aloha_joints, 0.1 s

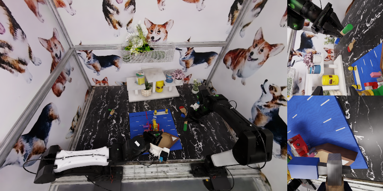R joints 5 81 67 -70 -27 31, 247 -202 164, 5 47 -88, -39 -81 -45, 16. L joints -79 53 32 5 -23 68, 124 -11 243, 54 -80 -26, -37 5 -93, 32. Camera -145 74 863, 66 -1 -75, -3 -100 -2
[-1.378, 0.927, 0.565, 0.096, -0.396, 1.190, 0.35, 0.085, 1.410, 1.172, -1.219, -0.473, 0.548, 0.18]

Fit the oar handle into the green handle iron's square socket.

[-1.318, 1.019, 0.585, 0.258, -0.291, 1.229, 0.36, 0.189, 1.356, 1.204, -1.243, -0.586, 0.681, 0.00]
